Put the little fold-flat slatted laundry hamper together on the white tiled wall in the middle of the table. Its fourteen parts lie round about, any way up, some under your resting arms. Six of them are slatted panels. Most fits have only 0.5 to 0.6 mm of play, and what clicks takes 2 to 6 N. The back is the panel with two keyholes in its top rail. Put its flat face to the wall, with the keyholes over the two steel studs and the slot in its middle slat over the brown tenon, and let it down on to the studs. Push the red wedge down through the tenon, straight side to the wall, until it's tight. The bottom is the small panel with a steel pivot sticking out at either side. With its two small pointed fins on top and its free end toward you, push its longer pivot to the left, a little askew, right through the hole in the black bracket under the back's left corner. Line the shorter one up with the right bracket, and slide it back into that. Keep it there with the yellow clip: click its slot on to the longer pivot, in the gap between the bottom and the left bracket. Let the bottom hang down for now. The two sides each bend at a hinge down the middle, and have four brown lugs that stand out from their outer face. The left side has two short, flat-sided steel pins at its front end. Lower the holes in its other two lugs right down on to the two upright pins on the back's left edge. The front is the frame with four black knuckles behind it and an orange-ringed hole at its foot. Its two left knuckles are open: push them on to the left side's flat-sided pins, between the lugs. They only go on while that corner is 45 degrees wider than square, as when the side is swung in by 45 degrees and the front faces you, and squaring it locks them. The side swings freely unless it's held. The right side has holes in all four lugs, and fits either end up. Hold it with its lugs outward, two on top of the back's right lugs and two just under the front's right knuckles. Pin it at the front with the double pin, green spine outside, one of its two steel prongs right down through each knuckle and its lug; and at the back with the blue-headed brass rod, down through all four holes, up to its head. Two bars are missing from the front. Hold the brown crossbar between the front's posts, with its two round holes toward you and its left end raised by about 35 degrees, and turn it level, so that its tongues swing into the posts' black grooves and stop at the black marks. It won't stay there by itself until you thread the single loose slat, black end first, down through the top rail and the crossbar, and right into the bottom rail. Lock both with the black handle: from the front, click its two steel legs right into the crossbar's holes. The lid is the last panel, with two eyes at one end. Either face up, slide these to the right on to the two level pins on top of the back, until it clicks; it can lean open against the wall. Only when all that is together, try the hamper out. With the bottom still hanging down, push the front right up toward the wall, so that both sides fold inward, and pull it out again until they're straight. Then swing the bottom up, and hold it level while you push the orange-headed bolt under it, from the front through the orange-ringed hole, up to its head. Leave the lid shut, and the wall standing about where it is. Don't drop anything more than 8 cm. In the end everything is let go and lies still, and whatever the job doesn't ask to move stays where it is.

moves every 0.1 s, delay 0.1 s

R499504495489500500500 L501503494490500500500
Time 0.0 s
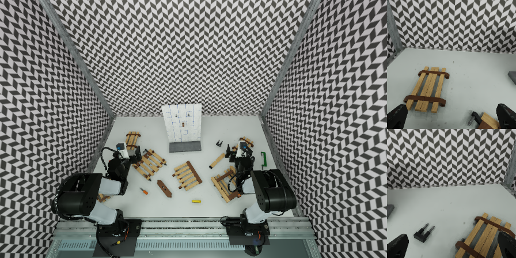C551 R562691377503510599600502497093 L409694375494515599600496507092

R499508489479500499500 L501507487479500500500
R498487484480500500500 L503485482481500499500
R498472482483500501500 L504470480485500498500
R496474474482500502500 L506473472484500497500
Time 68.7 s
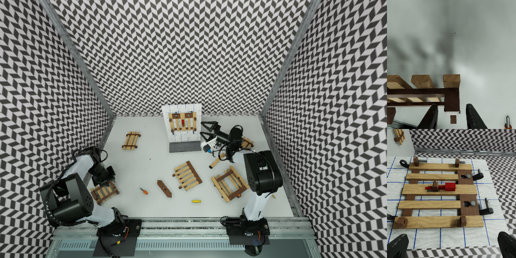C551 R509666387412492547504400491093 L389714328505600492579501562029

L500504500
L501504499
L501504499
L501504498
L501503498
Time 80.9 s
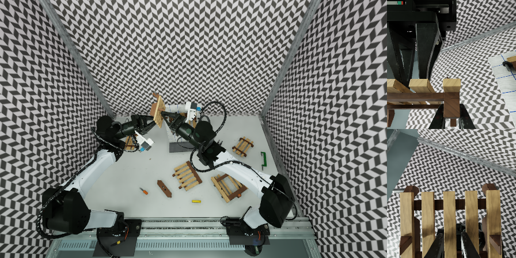C551 R470613362421474555498592540018 L465624366594486531500591541013

R514504498 L493500510498494498490
R514501500499503501500 L493499510499494498490
R514499501499503502500 L494499509499495498490
R514499501499503502500 L496499507499496499490
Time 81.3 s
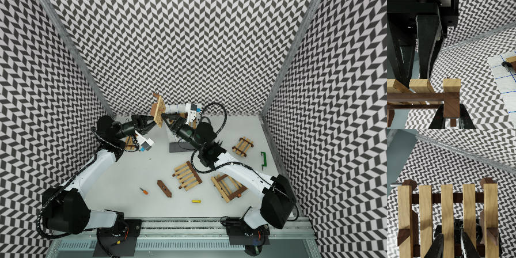C551 R470614361420475554498592540018 L464624366593486533500591540013

R514499501499503502500 L496500505499497499490
R513498501499503502500 L497500503
R509496501 L498500502
R506498503
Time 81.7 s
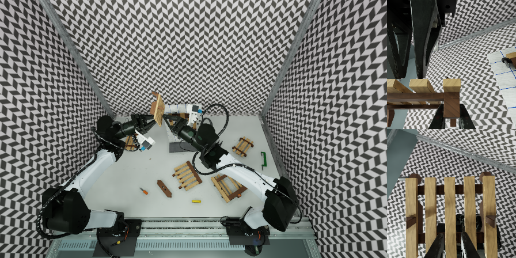C551 R472614360420475554498592539018 L464623368592485536499592540013

R503501504
R502502504
R500502502
hold
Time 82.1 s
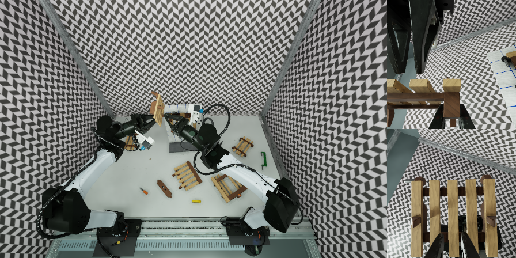C551 R473613360421474555497592539018 L463623368592485536499592540013

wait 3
R497500502
R494499503
R492498505
R490497506501499499500
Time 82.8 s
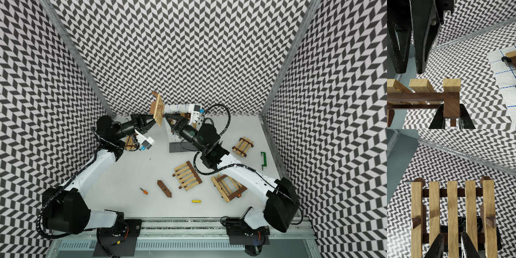C551 R473614361421474556498592539018 L463623368592485536499592540013

R489495507
R491494504
R492495502
R494497501
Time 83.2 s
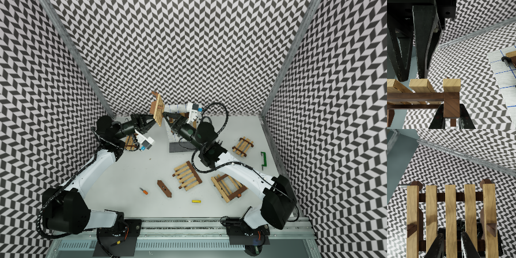C551 R471613362421474556497592539018 L463623368592485536499592540013

R494498501
R494498501
R494498501
R496499502
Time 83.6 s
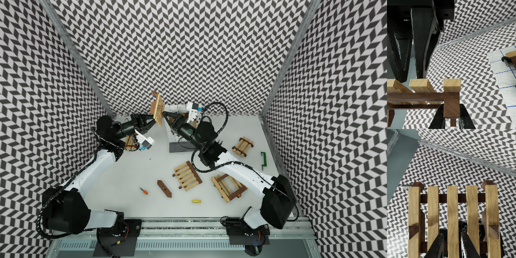C551 R471612363421473556497592539018 L463623368592485536499592540013

R497501501
R498502500
R499502500
hold
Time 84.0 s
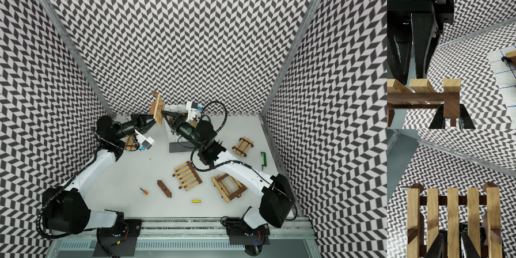C551 R470612363421474556498592539018 L463624368592485536499592540013

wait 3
R497499501
R495498502
R495498502
R495498502
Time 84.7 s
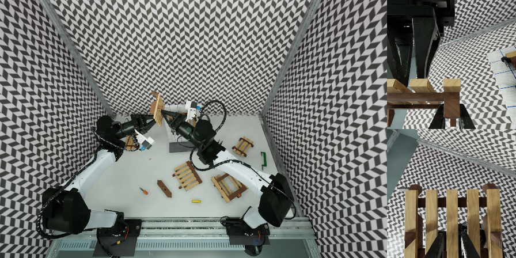C551 R469612364421474556498592540018 L464624368592485536499592540013

R494498502
R492497503
R492498503
R494500502
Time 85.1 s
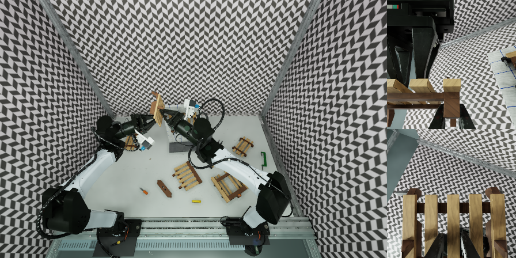C551 R468611366421474556498592540018 L464624368592485536499592540013

R496501500
R498501499
R498500498
R498500498
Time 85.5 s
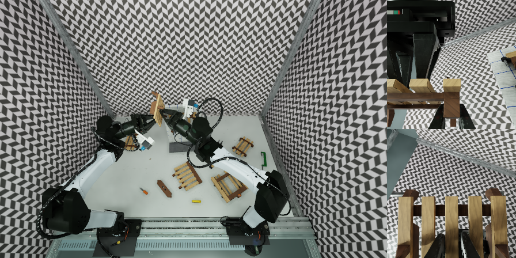C551 R467611366421475556498592540018 L464624368592485536499592540013

R498500498
R499499499
R500500499
R500500500
hold
R500500500500500500483
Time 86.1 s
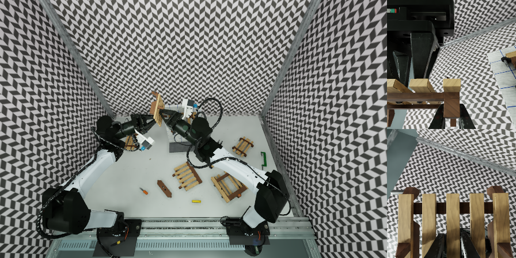C551 R466611365421475555498592540018 L464624368592485536499592540013

R500500500500500500483
R500499500500500500488
R500499500500500500488
R500500500500500500488
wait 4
L499501501500500500514
L498501501500500500513
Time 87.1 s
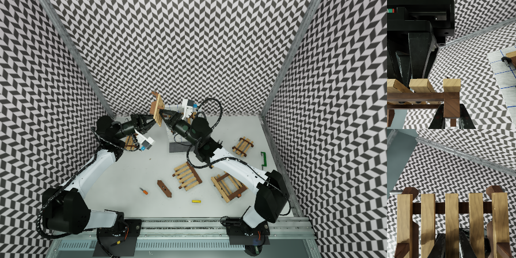C551 R466611365421475555498592539013 L463623368592485536499592540014

L498501501500500500511
R501498500
R501498500 L495502499
R501498500 L490502497
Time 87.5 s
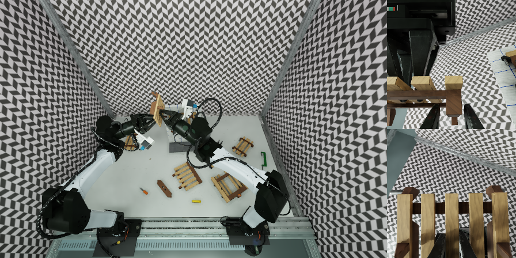C551 R466612365420475555499592539013 L463624368592485536499592540025

R501498500 L486503494
R501498500 L486501492
R501498500 L488498489
R501497499 L490495489
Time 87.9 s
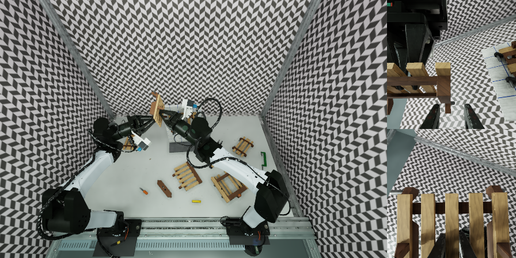C551 R466612365420476555499592539013 L458626368592486537499592538025

R501497499 L494494490
R501497499 L495495491
R501497499 L494497492
R501497499 L492498493
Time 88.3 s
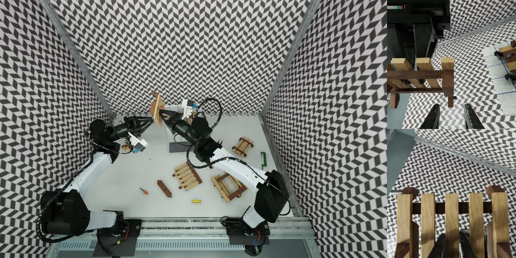C551 R466612365420476555499592539013 L456626366592486536499592539025

R501497500 L492497493
R501497500 L495496493
R501498499 L498495493
R501498500 L500495494
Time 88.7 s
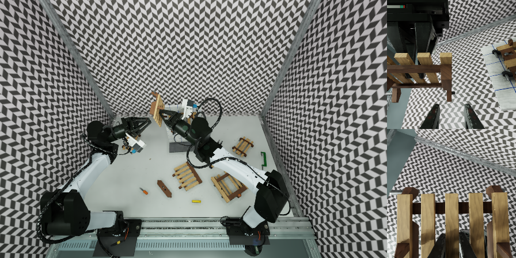C551 R466612365420475555499592539013 L454626366592485536499592539025

L500496495
L500497496
L500497496
L500497497
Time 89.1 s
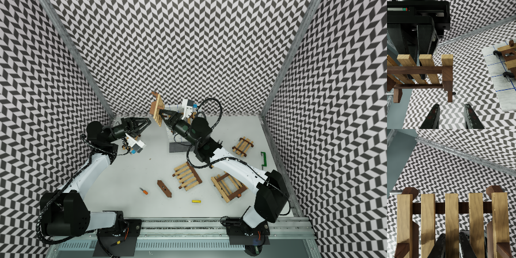C551 R466612365421475555498592539013 L454626365592485536499592539025

L500498498
hold
hold
hold
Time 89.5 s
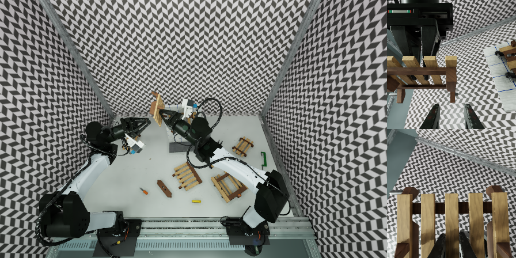C551 R466611365421475555498592539013 L454625364592485536500592540025

R515512509500511489490
R531524518500523477490
R541544512501529466490
R547558502501530459490
R538575497499525460490
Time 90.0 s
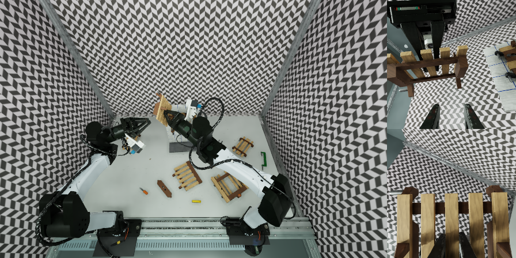C551 R475616367430488570526588541013 L454625364592485536500592540025

R525588498496520461490
R515600502494516462490
R515604504492515462490
R521601507493516463490
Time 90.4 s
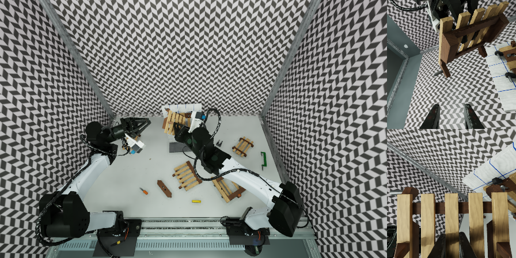C551 R481639366442512581560573532013 L454625364592485536500592540025

R524598510493516463490
R529597512492517462490
R535596513491518461490
R539588513491518461490
